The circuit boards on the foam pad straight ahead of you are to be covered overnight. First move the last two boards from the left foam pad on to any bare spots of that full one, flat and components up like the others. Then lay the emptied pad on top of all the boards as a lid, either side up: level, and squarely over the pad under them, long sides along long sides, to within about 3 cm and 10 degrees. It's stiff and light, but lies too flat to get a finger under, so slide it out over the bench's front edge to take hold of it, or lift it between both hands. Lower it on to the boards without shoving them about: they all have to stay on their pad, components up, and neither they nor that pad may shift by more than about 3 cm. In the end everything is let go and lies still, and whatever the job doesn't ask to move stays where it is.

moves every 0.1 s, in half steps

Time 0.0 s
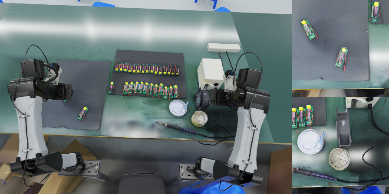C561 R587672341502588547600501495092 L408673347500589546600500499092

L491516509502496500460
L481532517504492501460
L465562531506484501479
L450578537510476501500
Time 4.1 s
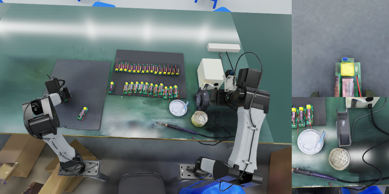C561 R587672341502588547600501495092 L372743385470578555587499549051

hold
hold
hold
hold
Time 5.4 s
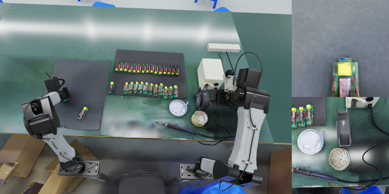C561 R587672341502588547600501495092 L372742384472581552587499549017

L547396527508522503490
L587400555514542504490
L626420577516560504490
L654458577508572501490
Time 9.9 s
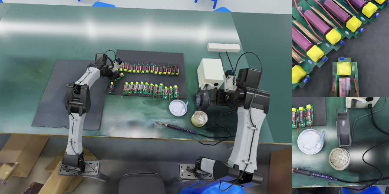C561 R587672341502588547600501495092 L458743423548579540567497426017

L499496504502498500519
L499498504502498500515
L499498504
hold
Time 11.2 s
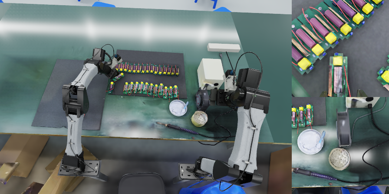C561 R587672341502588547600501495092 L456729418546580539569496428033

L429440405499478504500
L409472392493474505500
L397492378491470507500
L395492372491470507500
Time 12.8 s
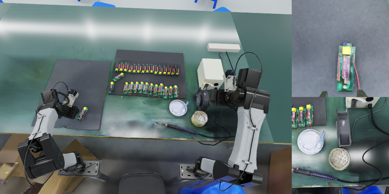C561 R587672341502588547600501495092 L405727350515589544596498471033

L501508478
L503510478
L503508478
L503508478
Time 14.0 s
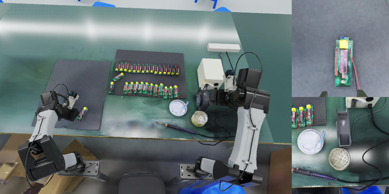C561 R587672341502588547600501495092 L405728347516589543595498469033

L503518508500502500516
L505536519500506500516
L510560530498506500508
L513578534496508499500
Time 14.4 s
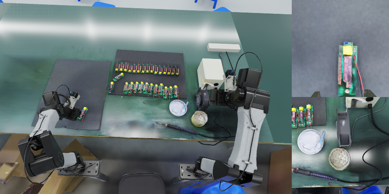C561 R587672341502588547600501495092 L405732350516588544595499468049

L518576529494506499500
L515564522494504499500
L510540514
L505524507
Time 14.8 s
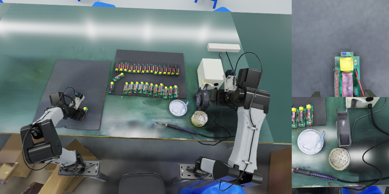C561 R587672341502588547600501495092 L407742354518589542593498464049

L501514504
L501512504
L501512504
L501512504
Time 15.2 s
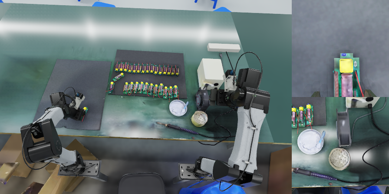C561 R587672341502588547600501495092 L408742354518589543593498463049

L500510502
L498506502
L496502501
hold
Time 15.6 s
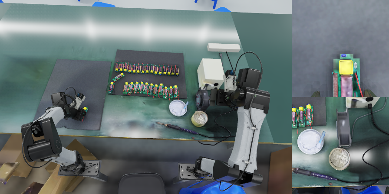C561 R587672341502588547600501495092 L408743354518589541593497464049

hold
hold
hold
L500498500500500500460
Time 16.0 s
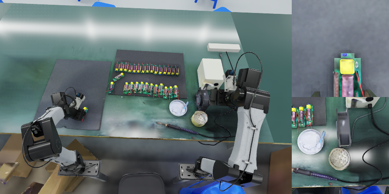C561 R587672341502588547600501495092 L408743354518589541594498465039

L500498500500500500460
L500498502500500500472
L500498502500500500482
L500498502500500500482
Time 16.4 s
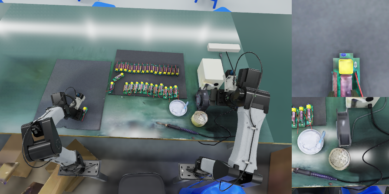C561 R587672341502588547600501495092 L408743354518589541594498465019

L500498502500500500482
L500476502
L500456502
L519422525504496501490
L533394549510492503490
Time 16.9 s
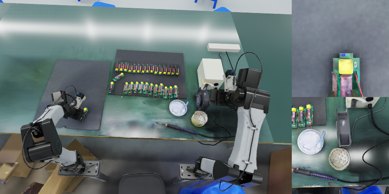C561 R587672341502588547600501495092 L411739353519591536593495464019

L566404590514486504490
L585432609514476502490
L601466612506470501490
L599486611500462500490
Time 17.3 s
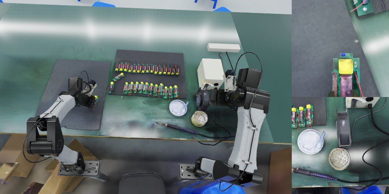C561 R587672341502588547600501495092 L428731369516590540594498467019

L596486617502460500490
L596480621506458501490
L596480619506460501490
L596482615504460501490
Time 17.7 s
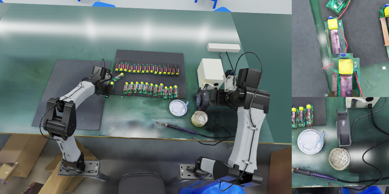C561 R587672341502588547600501495092 L448731388510591541598498480019

L580502601506464501490
L564522588508468501490
L529540553504476501490
L506546531504482503490
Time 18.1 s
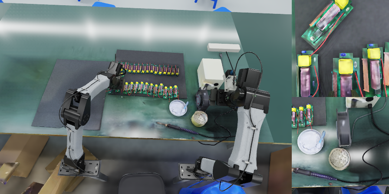C561 R587672341502588547600501495092 L460737399505590542600498492019

L493540519504488501490
L492536513504492503490
L490532503
L489528494
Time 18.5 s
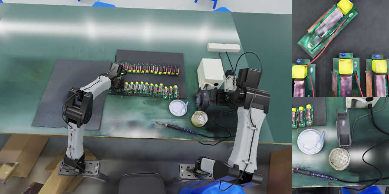C561 R587672341502588547600501495092 L460740402505589545600497495019

L489518494
L490512497
L490512497
L490512497
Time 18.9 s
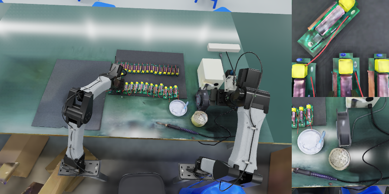C561 R587672341502588547600501495092 L460741401504590544600498495019

L492510497
L494508499
L496506499
L498504500
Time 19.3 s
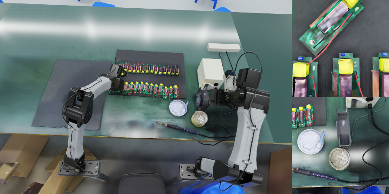C561 R587672341502588547600501495092 L459742401502590544600499496019

hold
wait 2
L500500500500500498516
L500500502500500498516
L500500500500502500513
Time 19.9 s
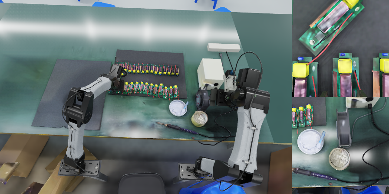C561 R587672341502588547600501495092 L459743401502590544600499496033

hold
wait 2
L500482500
L502466498
L502446500
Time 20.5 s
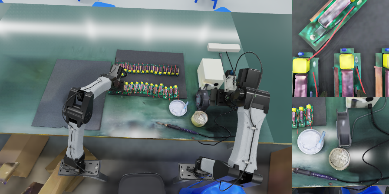C561 R587672341502588547600501495092 L458743399501591541600500496033

L506420511507500497500
L503390505507504495500
L498372488505506495500
L489390454499512494500
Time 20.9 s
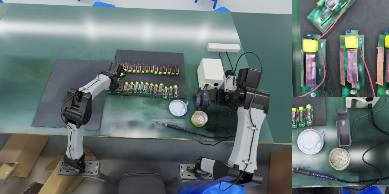C561 R587672341502588547600501495092 L456738394499594534600503495033

L484412433495518493500
L471450405484522496500
L464484388476522499500
L469516405478520497500
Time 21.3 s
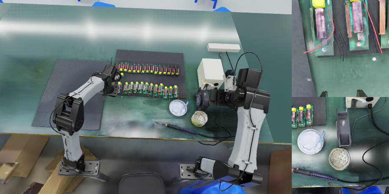C561 R587672341502588547600501495092 L451734379501597523599502487033

L479530424484518496500
L490538456493514495500
L499538480499510494500
L503522496505508493500
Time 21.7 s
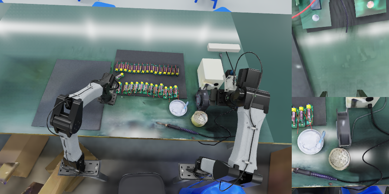C561 R587672341502588547600501495092 L449743371502598517598501482033

L502516498503506494500
L500514498
L502514500
L500512498
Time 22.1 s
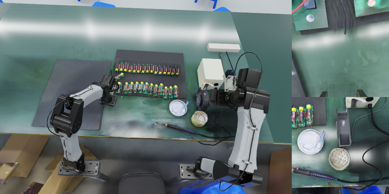C561 R587672341502588547600501495092 L449746371503598519598501481033

L501508496
hold
hold
hold
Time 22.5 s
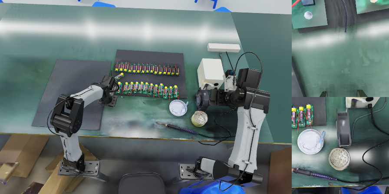C561 R587672341502588547600501495092 L449747370503598518598501481033

L488500498
L474502498
L455500491500506498500
L440500485500512500500
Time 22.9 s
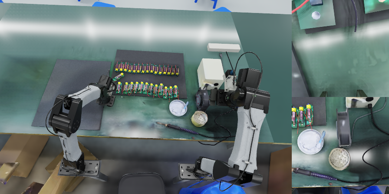C561 R587672341502588547600501495092 L446747371507598519598497479033

L421500474497516504500
L414502467497520504500
L412502463499524506500
L413502459499526506500
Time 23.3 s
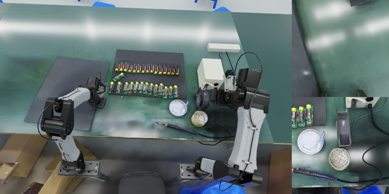C561 R587672341502588547600501495092 L435747368509598518596496473033

L416502455497528506500
L416502451497528506500
L418502450497530506500
L421502446497530506500
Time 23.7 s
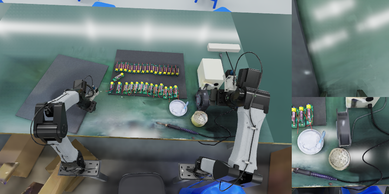C561 R587672341502588547600501495092 L420747361511598518592496462033

L427502445497528506500
L500500500500500500500
L500500500500500500500
L513500508
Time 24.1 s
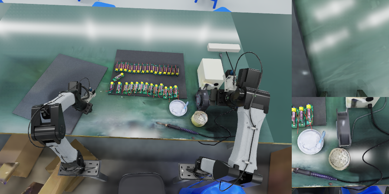C561 R587672341502588547600501495092 L417747360511598518591497458033

L507500505
L507500505
L509482505
L514466504
L515440510
L515414522506498499500
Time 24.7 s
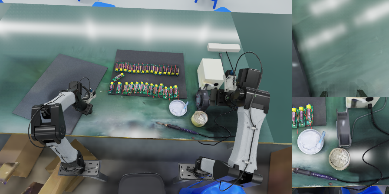C561 R587672341502588547600501495092 L418746356512599511591494459033

L511390566521496497500
L510374600531494494500
L513396635542492490500
L518426654547492485500
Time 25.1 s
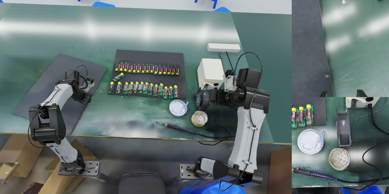C561 R587672341502588547600501495092 L418732369512597523592498460033

L523462659543492480500
L526478653538492477500
L526480653538492477500
L528476656538494477500
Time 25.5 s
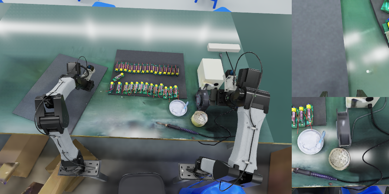C561 R587672341502588547600501495092 L419731398518586548593501464033

L528478656535494479500
L530484654535494479500
L532490652533496481500
L533494648531496480500
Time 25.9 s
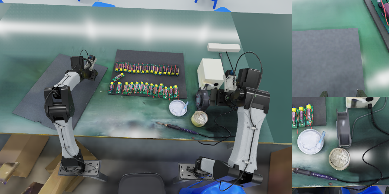C561 R587672341502588547600501495092 L420734424522573564594501467033

L533496648529496482500
L533498646529496482500
L532506628525498483500
L531514610522498485500
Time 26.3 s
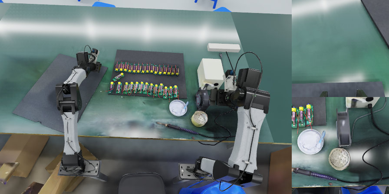C561 R587672341502588547600501495092 L422739447524563574595500469033

L526516572516500488500
L522516544511500492500
L521506525509502493500
L520502517507502493500
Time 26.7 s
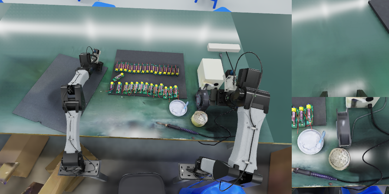C561 R587672341502588547600501495092 L423745453525559577595499470033

L521500511503502494500
L521500509
L519500507
L520498505
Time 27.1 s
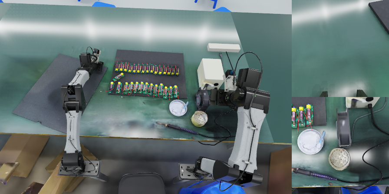C561 R587672341502588547600501495092 L423745454525558578595499470033

L520498505
L520498505
L518498503
L516498500
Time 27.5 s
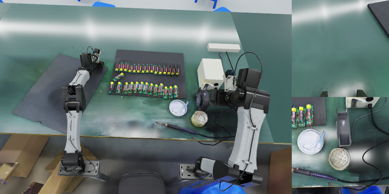C561 R587672341502588547600501495092 L424745454526557578595498470033

L512498500
L506498501
hold
hold
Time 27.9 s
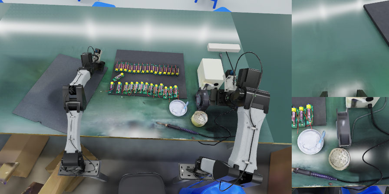C561 R587672341502588547600501495092 L426745454527557577595497469033

hold
hold
hold
L498498500
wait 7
L489500490
L479504481
L470504459
